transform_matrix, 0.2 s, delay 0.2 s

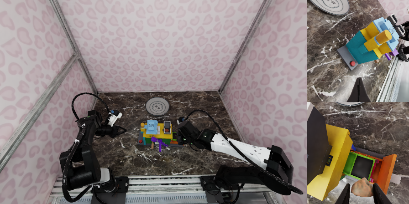R 234 -100 120, 52 23 -82, 25 -96 -11, 32. L 252 233 167, 24 -78 -57, -58 -59 56, 0. Camera -140 64 874, 66 -1 -75, -2 -100 0
right matrix: 0.817 0.255 0.517 0.234 0.152 -0.961 0.233 -0.100 0.556 -0.112 -0.824 0.120; gripper: 0.032
left matrix: 0.779 -0.579 0.242 0.252 -0.196 -0.591 -0.783 0.233 0.596 0.562 -0.574 0.167; gripper: 0.000

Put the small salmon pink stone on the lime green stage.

right matrix: 0.809 0.253 0.530 0.242 0.147 -0.961 0.235 -0.096 0.569 -0.112 -0.815 0.116; gripper: 0.027
left matrix: 0.778 -0.580 0.242 0.252 -0.197 -0.590 -0.783 0.233 0.597 0.562 -0.573 0.167
